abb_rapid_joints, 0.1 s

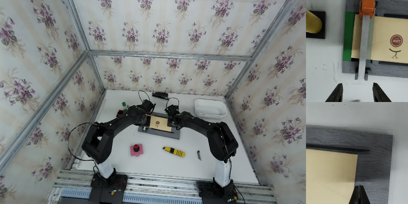R joints 37 115 81 -34 17 36, 392 -66 61, 47 -2 -88, -5 -100 0, 0. L joints -29 98 72 -46 -9 -25, 344 147 111, 35 -1 -94, -5 -100 0, 44. Camera -127 58 889, 65 4 -76, 7 -100 1
T_ROB_R: MoveAbsJ [36.6,115.4,81.0,-34.0,17.2,36.5], vmax, fine, tool0;
T_ROB_R: g_MoveTo 0.0;
T_ROB_L: MoveAbsJ [-28.9,97.8,72.4,-46.3,-9.1,-24.9], vmax, fine, tool0;
T_ROB_L: g_MoveTo 44.1;

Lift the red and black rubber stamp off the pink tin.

T_ROB_L: MoveAbsJ [-31.2,90.8,66.0,-45.6,-11.2,-29.3], vmax, fine, tool0;
T_ROB_L: g_MoveTo 44.3;
